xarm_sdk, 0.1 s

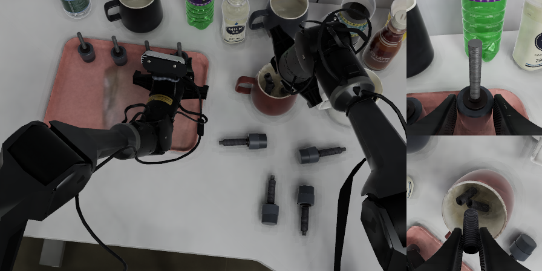R 445 -122 140, 27 11 -95, -76 -58 -29, 13. L 494 77 48, 91 -10 -41, -11 -99 0, 32. Camera 21 -26 950, 34 4 -94, 12 -99 0
right.set_servo_cartesian([444.6, -122.3, 139.6, -163.3, -4.4, -53.7])
right.set_gripper_position(114)
left.set_servo_cartesian([493.8, 77.4, 48.1, -179.4, -65.8, -7.1])
left.set_gripper_position(271)

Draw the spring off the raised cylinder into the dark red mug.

right.set_servo_cartesian([445.0, -121.3, 137.5, -163.3, -4.4, -53.7])
right.set_gripper_position(0)
left.set_servo_cartesian([493.9, 76.6, 47.6, -178.8, -65.8, -7.9])
left.set_gripper_position(151)
